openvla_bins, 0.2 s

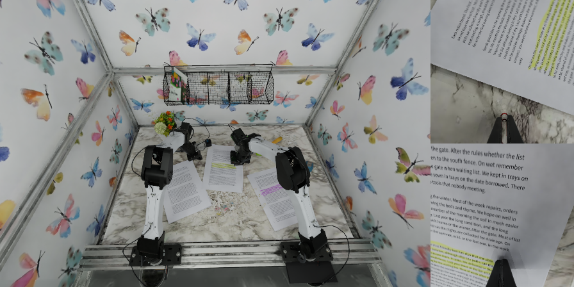R 114 115 1017, -20 53 83, 98 11 17, 3. L -87 80 1023, 45 49 74, 24 73 -64, 7. Camera 873, 0 -63 -77

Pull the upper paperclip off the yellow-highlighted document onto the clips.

128 128 128 128 128 128 6 128 129 128 128 128 128 0
